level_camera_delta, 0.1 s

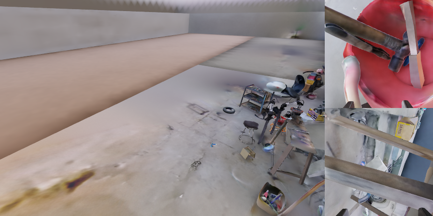R 2458 1906 2961, 66 40 -64, 41 -90 -13, 69. L 2893 2041 3212, -22 70 68, 89 43 -14, 46. Camera 2513, 0 49 87, 100 0 0

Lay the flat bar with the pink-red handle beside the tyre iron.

R500500500500500500501 L524506524488503484499
